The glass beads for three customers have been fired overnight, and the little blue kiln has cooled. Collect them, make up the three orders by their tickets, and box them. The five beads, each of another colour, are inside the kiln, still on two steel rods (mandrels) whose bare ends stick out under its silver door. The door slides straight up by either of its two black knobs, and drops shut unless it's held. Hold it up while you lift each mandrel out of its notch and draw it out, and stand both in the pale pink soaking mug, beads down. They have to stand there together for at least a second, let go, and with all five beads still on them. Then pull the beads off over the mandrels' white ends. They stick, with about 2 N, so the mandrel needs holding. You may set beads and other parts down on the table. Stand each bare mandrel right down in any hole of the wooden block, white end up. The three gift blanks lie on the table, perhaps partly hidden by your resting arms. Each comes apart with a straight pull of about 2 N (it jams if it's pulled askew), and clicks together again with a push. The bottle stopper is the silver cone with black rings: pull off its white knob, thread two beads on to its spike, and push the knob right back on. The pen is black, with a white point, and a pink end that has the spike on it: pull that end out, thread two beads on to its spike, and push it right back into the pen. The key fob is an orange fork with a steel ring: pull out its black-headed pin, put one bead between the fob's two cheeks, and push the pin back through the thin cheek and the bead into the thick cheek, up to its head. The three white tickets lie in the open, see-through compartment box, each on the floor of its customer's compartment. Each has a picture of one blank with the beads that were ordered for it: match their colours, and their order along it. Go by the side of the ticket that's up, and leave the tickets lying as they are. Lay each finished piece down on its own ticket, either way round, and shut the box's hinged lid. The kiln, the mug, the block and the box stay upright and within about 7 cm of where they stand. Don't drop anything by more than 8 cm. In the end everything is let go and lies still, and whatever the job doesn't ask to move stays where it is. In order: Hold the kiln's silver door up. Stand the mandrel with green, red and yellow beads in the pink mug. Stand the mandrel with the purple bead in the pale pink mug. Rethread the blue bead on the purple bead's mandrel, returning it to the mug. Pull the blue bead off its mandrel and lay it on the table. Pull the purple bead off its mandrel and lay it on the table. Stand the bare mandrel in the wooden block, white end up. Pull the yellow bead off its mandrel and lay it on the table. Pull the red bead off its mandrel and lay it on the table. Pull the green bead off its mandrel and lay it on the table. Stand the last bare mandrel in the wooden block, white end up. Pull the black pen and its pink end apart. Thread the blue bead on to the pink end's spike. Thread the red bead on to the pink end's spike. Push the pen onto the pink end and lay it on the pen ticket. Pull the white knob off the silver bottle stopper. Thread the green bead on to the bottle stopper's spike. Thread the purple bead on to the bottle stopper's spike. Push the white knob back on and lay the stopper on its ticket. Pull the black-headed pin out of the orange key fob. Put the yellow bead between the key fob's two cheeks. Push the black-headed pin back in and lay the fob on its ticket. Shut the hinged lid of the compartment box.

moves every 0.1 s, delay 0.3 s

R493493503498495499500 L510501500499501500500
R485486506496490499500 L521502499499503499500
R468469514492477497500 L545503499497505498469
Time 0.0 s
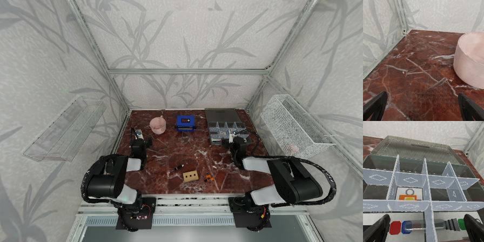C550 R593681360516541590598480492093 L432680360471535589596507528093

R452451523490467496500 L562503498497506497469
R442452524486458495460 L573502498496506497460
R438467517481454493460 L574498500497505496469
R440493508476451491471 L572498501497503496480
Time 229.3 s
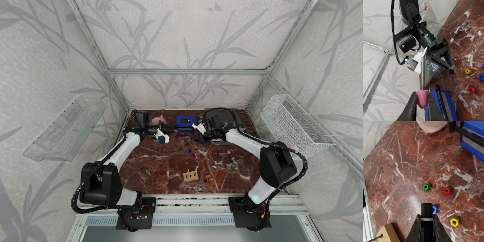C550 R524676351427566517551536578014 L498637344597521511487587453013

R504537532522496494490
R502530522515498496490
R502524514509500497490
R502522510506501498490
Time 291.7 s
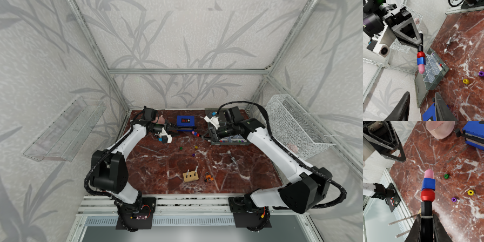C550 R542646338425565511555552566014 L504639343598521495479586454032

R549538521523471494490
R547542521521472495490
R547543520520472495490
R545544521519474495490
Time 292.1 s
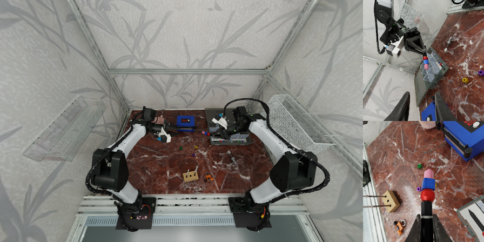C550 R558657347429569510543531585014 L503639343598520495480586453032

R544545519518475495490
R534537512513480495490
R524528506509484496490
R512516499503489498490
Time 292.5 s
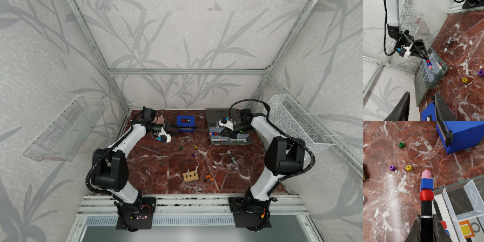C550 R576673358431571511521505598014 L503639343598520495480586453032

R504508496499493499490
R501506493496496500490
R500506491493499500490
R500507491492500500490
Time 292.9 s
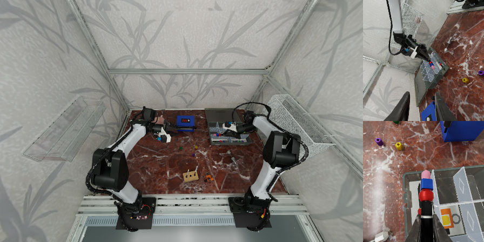C550 R581677361432572512511494599014 L503640343598520495480586453032

R499507491491500501490
R499506491492500501490
R499504491493500501490
R499501492495500500490
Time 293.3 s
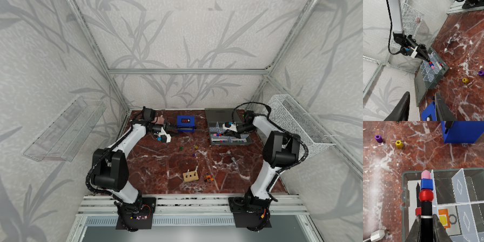C550 R581677361432572511509494599014 L503639343598520495480586453032

R499499495497500500490
R500499498
hold
hold
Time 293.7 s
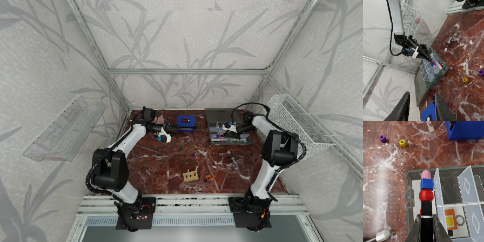C550 R581678359432573507509499600014 L503639343598520495480586453032

hold
hold
R500504500 L500500500500500500500
R501507500500502500490
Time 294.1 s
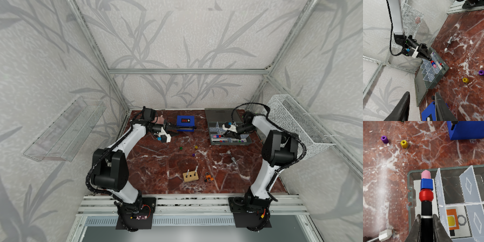C550 R581678359432573507509500600014 L503639343598520495480586453032

R500513500500502498490
R500519499499501496490
R499522499499501494490
R499523500499501493490
R497525500499501493490
R498523500499501494490
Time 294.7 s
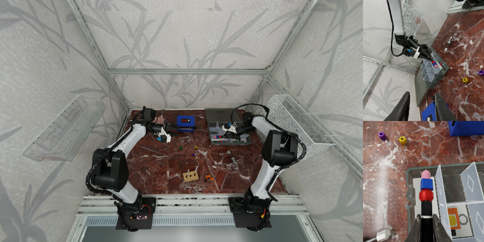C550 R581682359434575507510499600014 L503639343598520495480586453032

R499521501499501495490
R500516500499501497490
R499515500499501497490
R498515499499501497490
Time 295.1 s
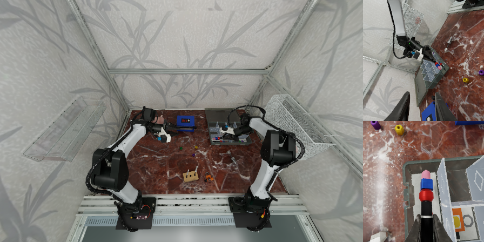C550 R581686359439579507510499600014 L503639343598520495480586453032

R497516498499501496490
R497517498499501496490
R498514498499501497490
R499511499
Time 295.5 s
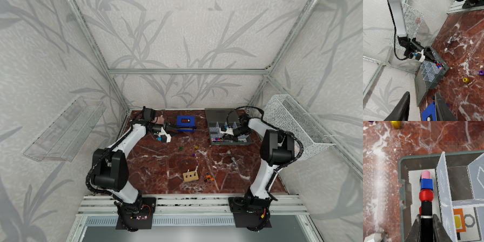C550 R581689359441580507510499600014 L503639343598520495480586453032

R499508499
R499508498
R498508497
R498507497
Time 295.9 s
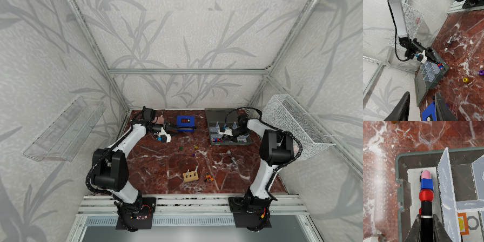C550 R581690359443582507510498600014 L503639343598520495480586453032

R498506498
R499503500
hold
hold
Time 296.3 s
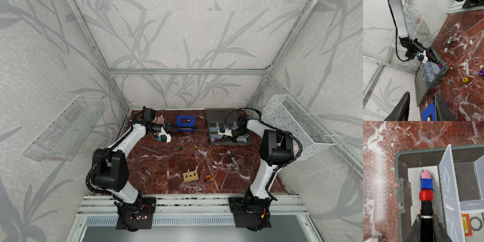C550 R580692359443582507510499599014 L503639343598520495480586453032

hold
hold
hold
hold
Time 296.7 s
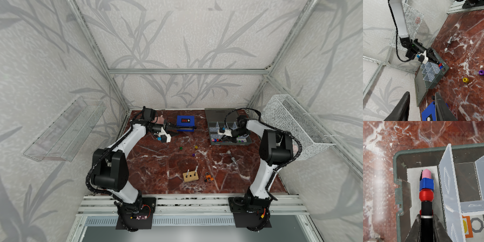C550 R580692359443582507511499599014 L503639343598520495480586453032

R500500499500500500504
hold
R500500499500500500514
R500499500
R500498501500500500505
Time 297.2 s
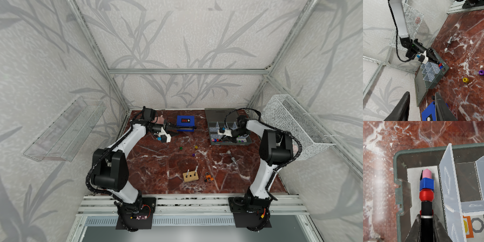C550 R580692359443582506511500599015 L503639343598520495480586453032

R500498498
R500484498499500504500
R501469499500500508500
R502457500501500511500
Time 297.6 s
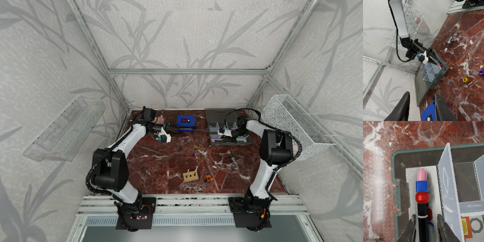C550 R580692359443582507511499599023 L503639343598520495480586453032

R501449501503500513500
R500450500503500512500
R498451498504499510500
R497454498504499508500
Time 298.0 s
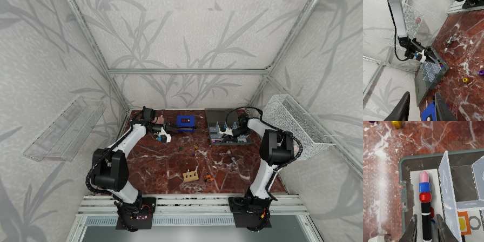C550 R581686359438579505512502599023 L503639343598520495480586453032

R497457498505500506500
R503472488505513504504
R509485477505525503500
R515498467505537502522
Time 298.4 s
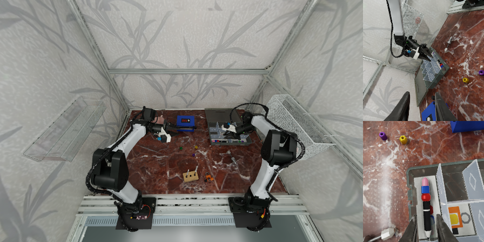C550 R581677358434575505512504599023 L503639343598520495480586453032

R520503475507544501520
R523507483509548499511
R526510488509550498500
R529510489509552497500
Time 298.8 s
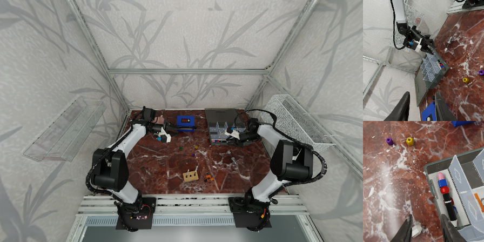C550 R583680340438575524544508590045 L503639343598520495480586453032

R531509488508553497500
R531507493508548497500
R529507497508542498500
R523507507508529498500
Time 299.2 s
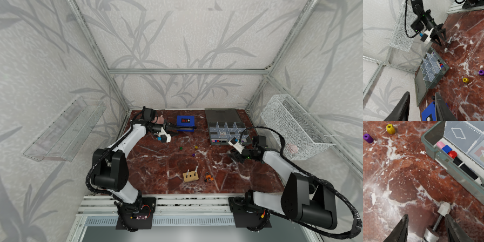C550 R588688326458577548580506559045 L503639343598520495480586453032

R516508513508518498500
R512500519509509498500
R510492520510505497500
R508487519510503497500
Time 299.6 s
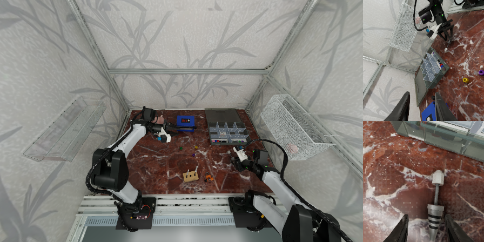C550 R592694322473578557593506536045 L503639343598520495480586453032

R507486517510502497500
R506487516509502497500
R506487515509502497500
R505488513508501498500
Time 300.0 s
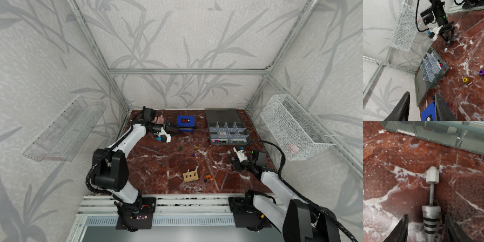C550 R593695323475578558594505533045 L503639343598520495480586453032

R503491510506500499500
R502495506504500499500
R500497503
hold
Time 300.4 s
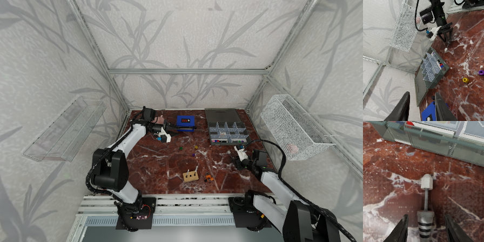C550 R594693326477575563595502532045 L503639343598520495480586453032

hold
hold
hold
hold
